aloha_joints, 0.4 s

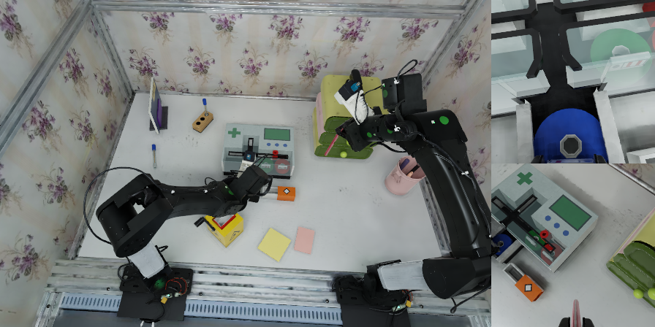R joints 14 80 94 -64 -16 -21, 325 -174 318, 54 42 -73, 64 -77 3, 6. L joints -50 94 45 -2 -28 -30, 306 60 65, 72 -13 -69, -18 -98 0, 30. Camera -157 49 885, 54 2 -84, 5 -100 1
[-0.868, 1.635, 0.791, -0.044, -0.486, -0.519, 0.32, 0.237, 1.394, 1.639, -1.110, -0.282, -0.360, 0.07]

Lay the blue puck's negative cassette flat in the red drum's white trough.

[-0.867, 1.525, 0.901, -0.282, -0.465, -0.455, 0.00, 0.237, 1.394, 1.639, -1.110, -0.282, -0.360, 0.00]
